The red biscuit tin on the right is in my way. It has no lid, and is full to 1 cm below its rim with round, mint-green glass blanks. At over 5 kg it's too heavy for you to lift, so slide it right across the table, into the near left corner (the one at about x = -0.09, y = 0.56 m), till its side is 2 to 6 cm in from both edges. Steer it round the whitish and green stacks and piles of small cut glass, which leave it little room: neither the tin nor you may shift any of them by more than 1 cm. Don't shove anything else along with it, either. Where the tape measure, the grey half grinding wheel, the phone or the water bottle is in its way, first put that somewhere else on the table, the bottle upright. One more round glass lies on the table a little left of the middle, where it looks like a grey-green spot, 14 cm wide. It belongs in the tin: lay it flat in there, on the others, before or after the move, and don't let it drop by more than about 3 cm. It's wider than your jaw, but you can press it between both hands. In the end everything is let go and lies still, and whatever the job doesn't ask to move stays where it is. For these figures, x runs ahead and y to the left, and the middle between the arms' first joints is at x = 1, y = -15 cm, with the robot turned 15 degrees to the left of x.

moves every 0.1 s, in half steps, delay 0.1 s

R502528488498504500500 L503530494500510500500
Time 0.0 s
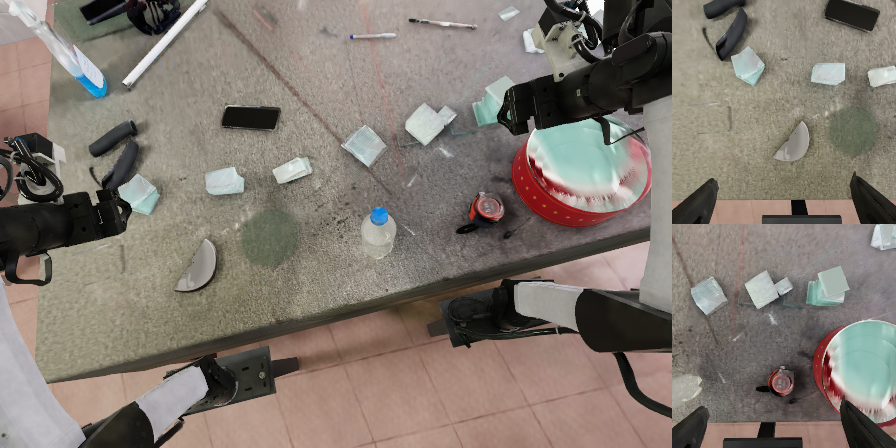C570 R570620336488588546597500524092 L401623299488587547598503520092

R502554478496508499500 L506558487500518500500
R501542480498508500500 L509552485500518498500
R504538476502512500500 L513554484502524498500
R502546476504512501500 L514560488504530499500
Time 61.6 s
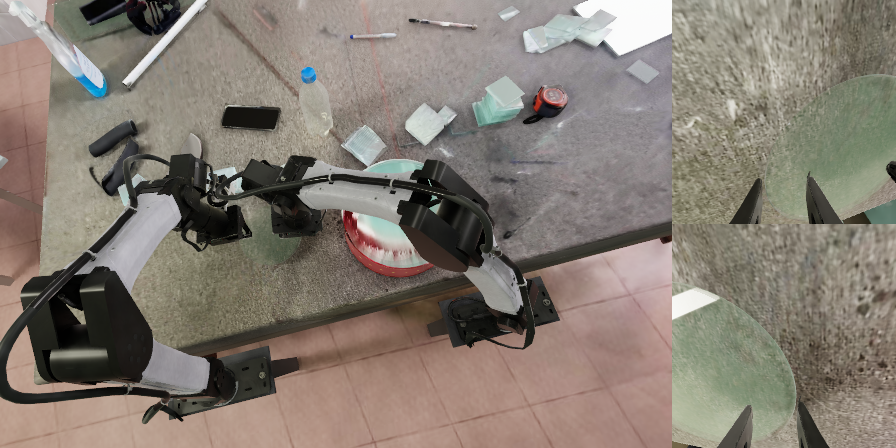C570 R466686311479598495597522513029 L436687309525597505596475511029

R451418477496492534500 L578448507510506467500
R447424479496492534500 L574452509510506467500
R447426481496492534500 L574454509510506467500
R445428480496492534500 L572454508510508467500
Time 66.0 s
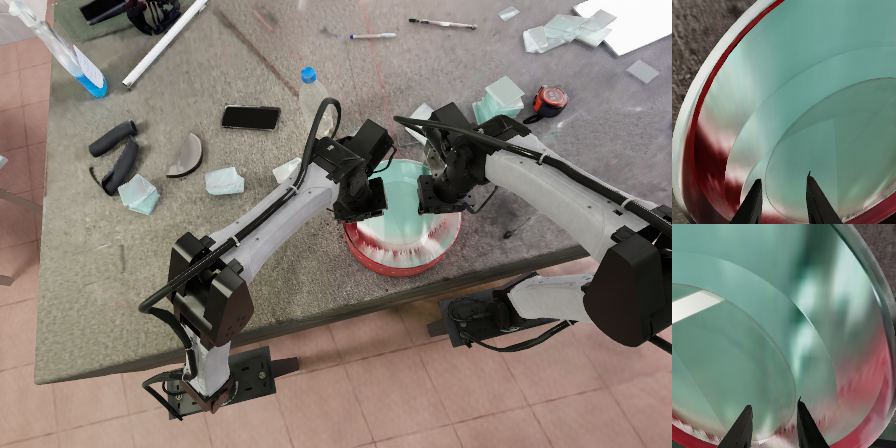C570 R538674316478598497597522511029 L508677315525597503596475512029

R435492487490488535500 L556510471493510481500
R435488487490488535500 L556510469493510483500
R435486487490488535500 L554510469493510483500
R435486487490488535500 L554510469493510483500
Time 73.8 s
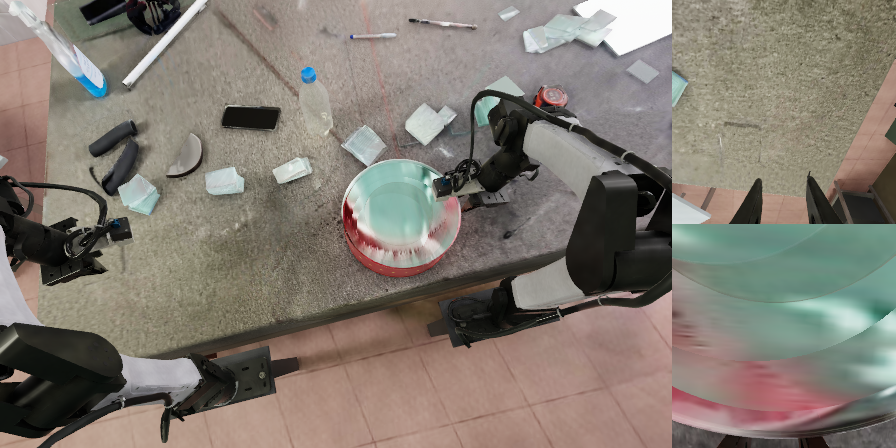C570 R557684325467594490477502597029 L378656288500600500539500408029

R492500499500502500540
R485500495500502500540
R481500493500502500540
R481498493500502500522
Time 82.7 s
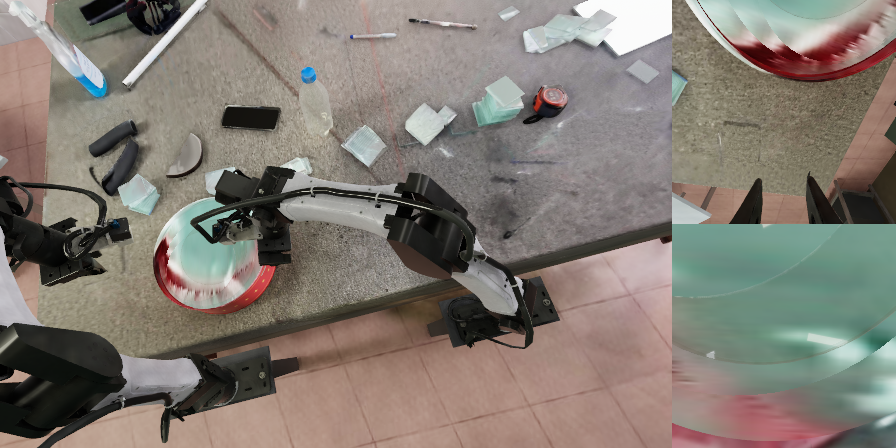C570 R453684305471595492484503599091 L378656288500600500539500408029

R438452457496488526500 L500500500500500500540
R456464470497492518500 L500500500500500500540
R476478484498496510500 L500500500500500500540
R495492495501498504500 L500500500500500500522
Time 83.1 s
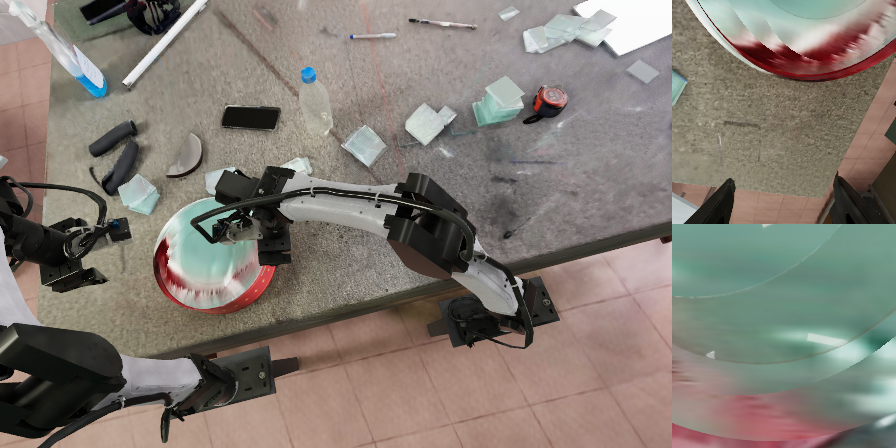C570 R453684305471595492484503599091 L378656288500600500539500408080

R503462496 L500500500500500500510
R513434496
R511428498
R512402512504500511500
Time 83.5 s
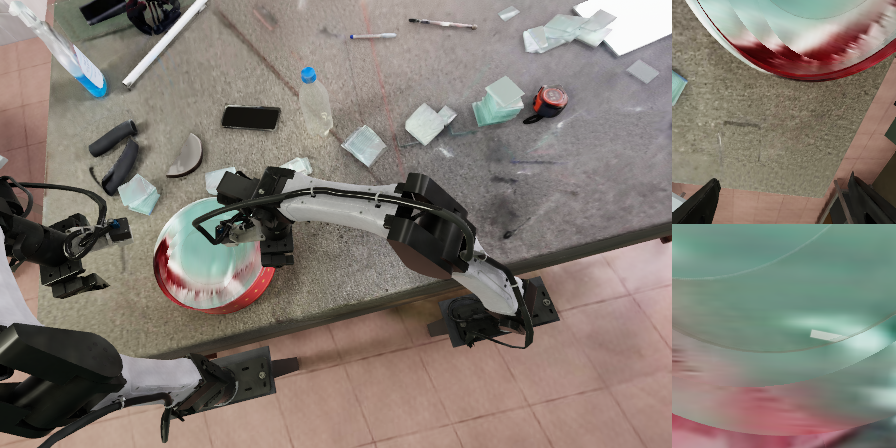C570 R456684304475596490484506598091 L378656288500600500539500408089

R516380523507502515500
R522366526509504518500
R511384528509502518500
R521398540509508518500 L521504506500502502500
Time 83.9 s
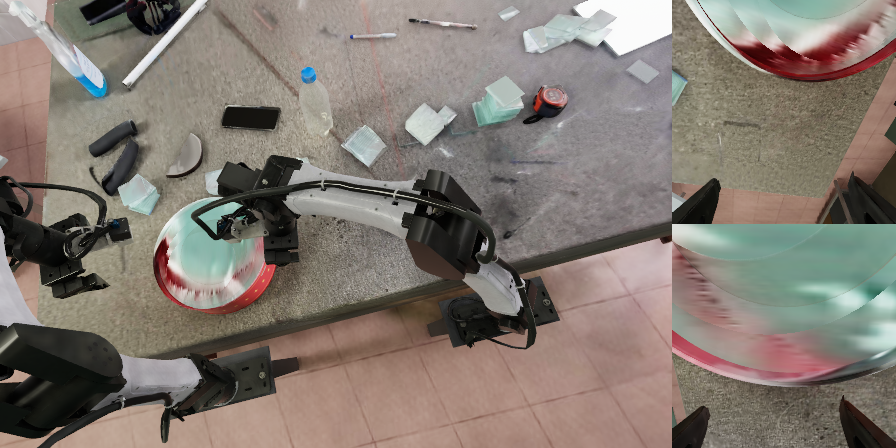C570 R460675304475596490485507599091 L378656288500600500539500408089

R535412547510510514500 L541508511499502504500
R556414554510514512500 L557510510497502506500
R546430540509510508500 L546510506
R550440541509512508500 L552514507495498505500
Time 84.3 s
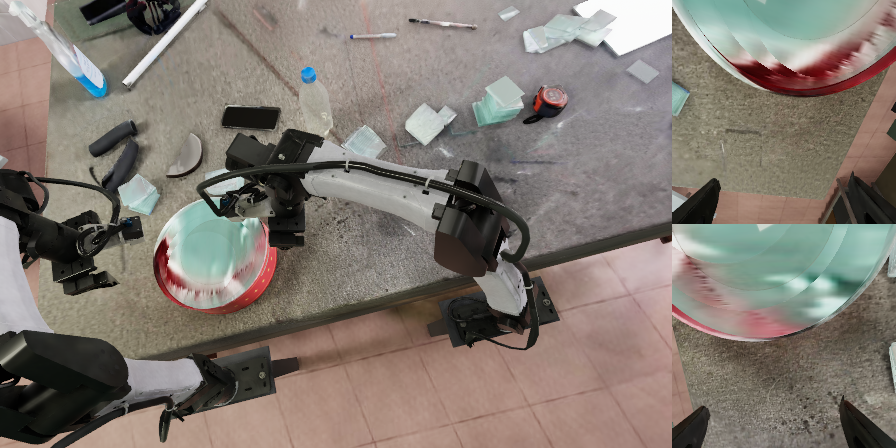C570 R465663311469595494492504600091 L384656290498600500536500407089

R557448544509514506500 L565520511495498507500
R572444555509520506500 L582522516494500509500
R553446546511516506500 L557516508497496508500
R553444546511516506500 L554516505497494508500
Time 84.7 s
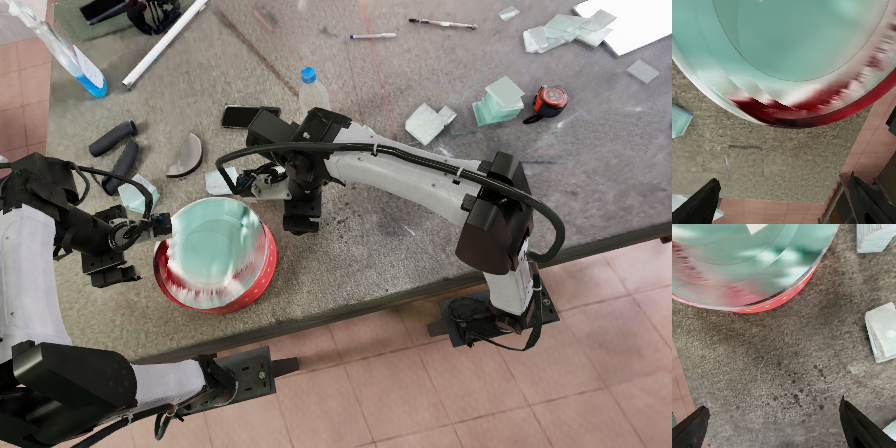C570 R474659317467594497500503600091 L395657293495600498532500405089

R561448547510518504500 L561518509496496510500
R574448555510522502500 L581522514494498509500
R557452544510516504500 L556518508497496508500
R558450542511516504500 L554518507496494510500
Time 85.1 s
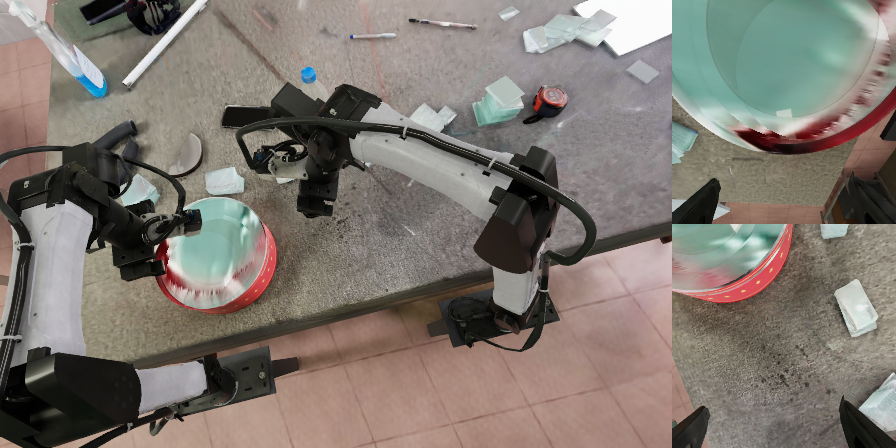C570 R481654324466594502509502600091 L406659295491600497530500405089

R566452544510518502500 L561518509496494510500
R578448554510522502500 L579522512496498511500
R560454543512516502500 L554522505497494508500
R558452540512516502500 L554526507494494509500
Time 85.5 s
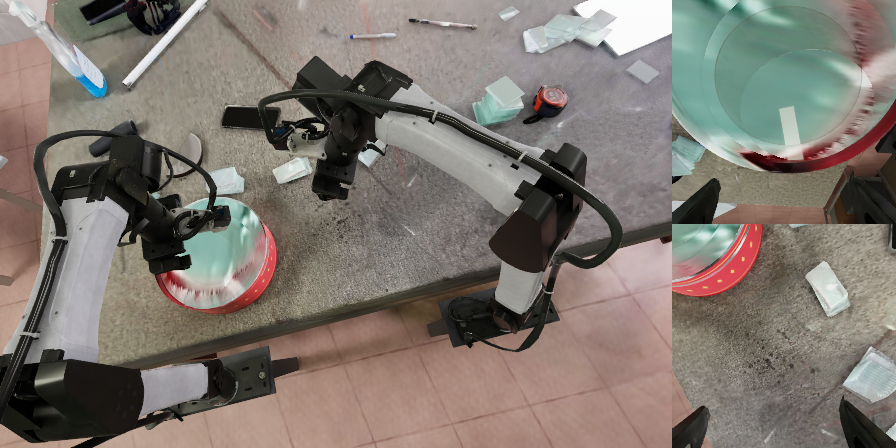C570 R490650331465594506519501598091 L417659298487599498528502404089

R564452541512516502500 L561528511492494511500
R576446554512520502500 L577532515492498513500
R560448541512516502500 L553522513494494509500
R556444540513514504500 L552514517498494510500
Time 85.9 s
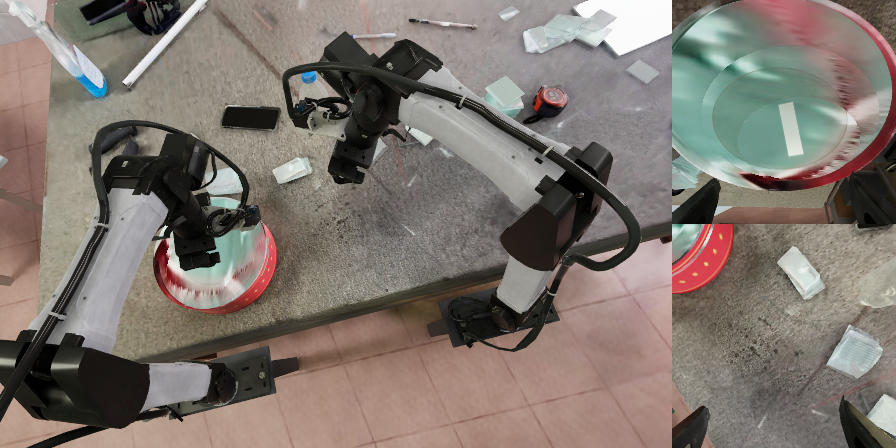C570 R499647336467594509529501596091 L427663299483598494526499404089

R559436547515516505500 L561512523500496510500
R571426557517518505500 L577516521498498512500
R553430544519512507500 L554516515498496510500
R530442524517504505500 L554516515498496510500
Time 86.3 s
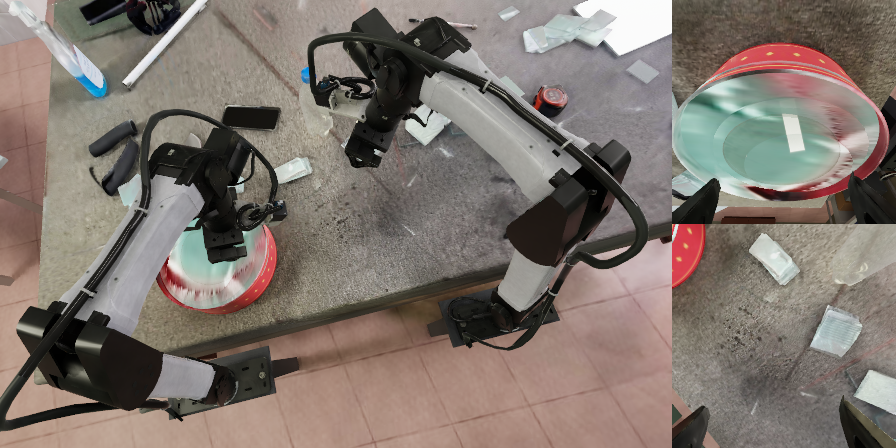C570 R507644343468594513538500593091 L438665303479598494525500403089

R513454508515500505500 L562514519498498512500
R509458508514498502500 L579518522498500512500
R509460506514498502500 L556518516498498510500
R509460508514498502500 L554520515503496509500
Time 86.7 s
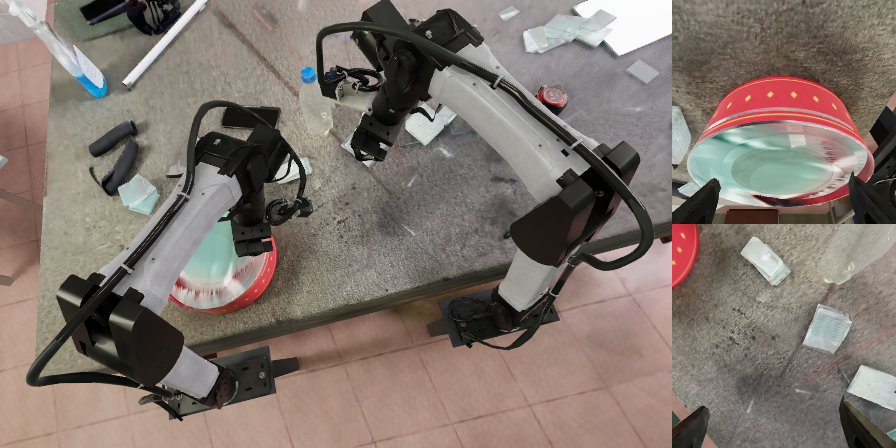C570 R508643343467594513538500593091 L449666305475597493523499403089

R509462506514498502500 L560524518507498509500
R509462508514498502500 L576530519508500510500
R509462508514500502500 L545554512502500511500
R509462508514500502500 L508574503496498511500
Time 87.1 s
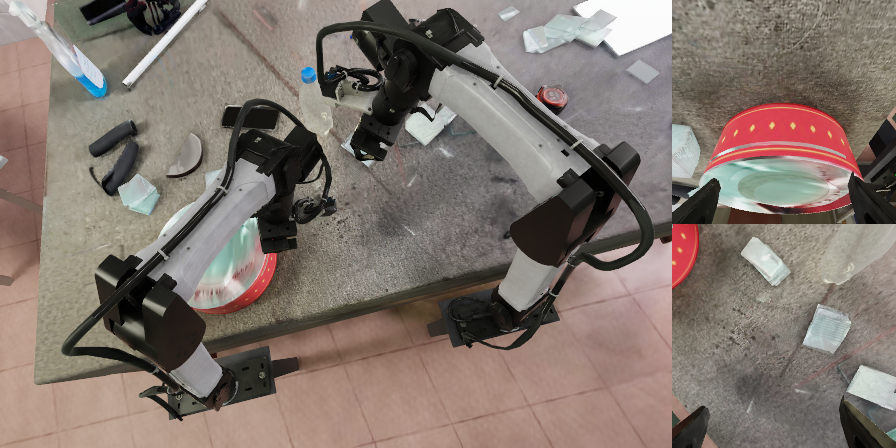C570 R508643343467594513538500593091 L458670308473596496521502402089

R509462506514500502500 L482582497492498513500
R509462506514500502500 L478570488487498514500
R509462506514500502500 L474562487490498510500
R511462506514498502500 L475556490495500507500
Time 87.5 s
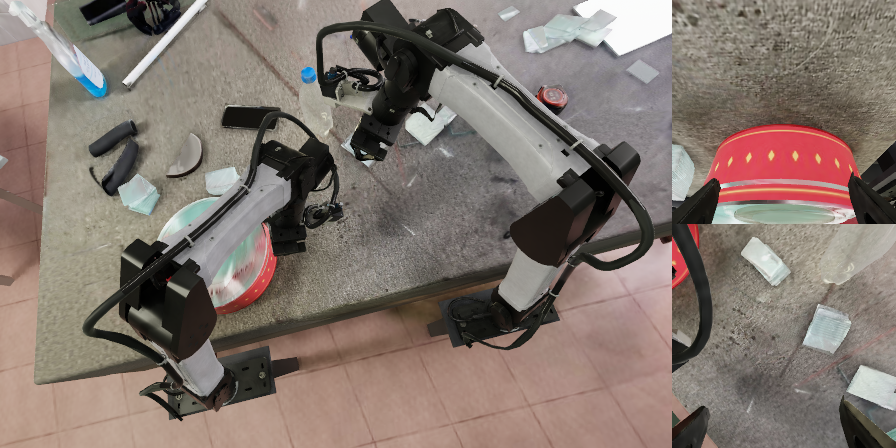C570 R508643343467594513538500593091 L457679308470595494522501403089

R511462506514498502500 L474554487495500507500
R509464508512500502500 L476546488494502509500
R509470508512500502500 L478538488495502507500
R509472508510500502500 L480536488495502507500
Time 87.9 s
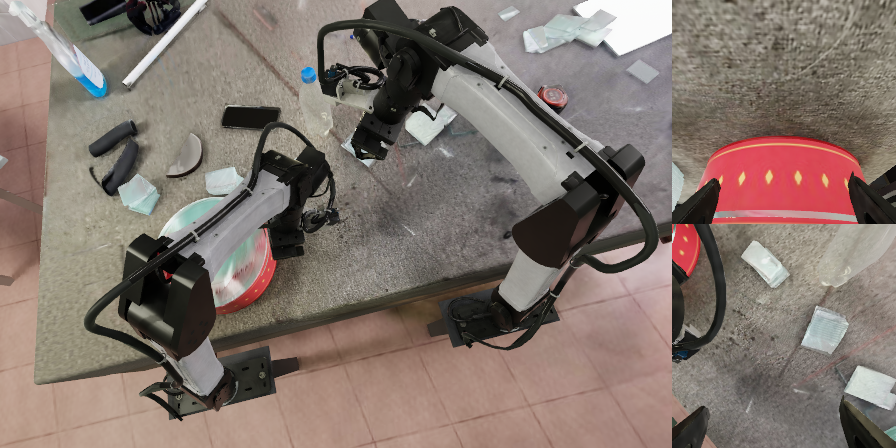C570 R508641343466593515538499593091 L455684308469595494523501403089

R509476506510500502500 L480534488495502507500
R509476508510500502500 L482532489495504507500
R509476506510500500500 L482532489495504505500
R509476506510500500500 L482532489495502505500
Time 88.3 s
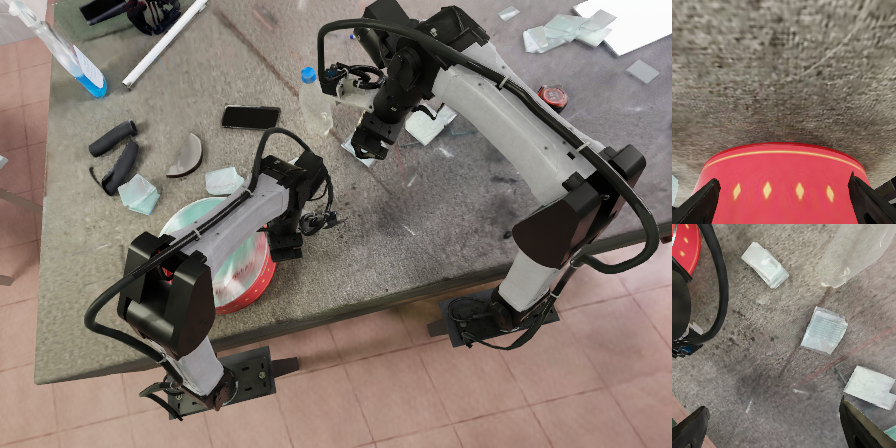C570 R508641343466593515538499593091 L454687307469595494523501403089

R509476508510500502500 L484526489495502505500
R509476506508500501500 L488520490495502505500
R509476506508500501500 L490516490495502505500
R507476505510500502500 L492516490495502505500
